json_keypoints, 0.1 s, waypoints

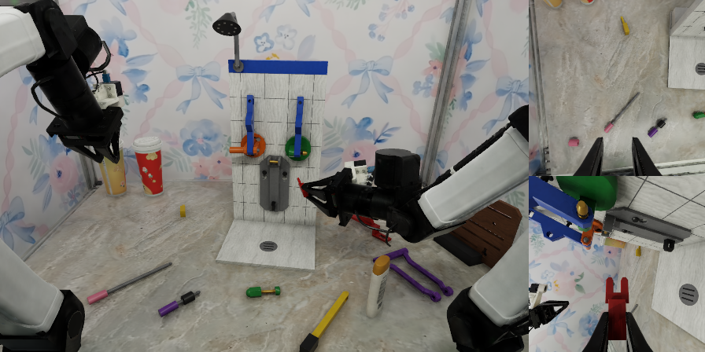R 306 -94 179, 64 76 -13, 14 -28 -95, 15. L 253 289 278, 46 -5 -89, -12 -99 0, 25. Camera -317 18 484, 92 -2 -40, -2 -100 1
{"right": {"points": [229.2, -184.7, 194.6, 303.3, -88.7, 195.8, 308.2, -98.5, 162.5]}, "left": {"points": [198.4, 295.5, 384.5, 250.7, 266.6, 277.9, 256.0, 311.7, 278.0]}}

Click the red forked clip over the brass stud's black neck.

{"right": {"points": [226.7, -164.3, 223.2, 321.5, -90.5, 231.7, 321.9, -91.5, 211.7]}, "left": {"points": [197.7, 295.1, 384.1, 250.6, 267.7, 277.6, 255.6, 312.1, 278.0]}}
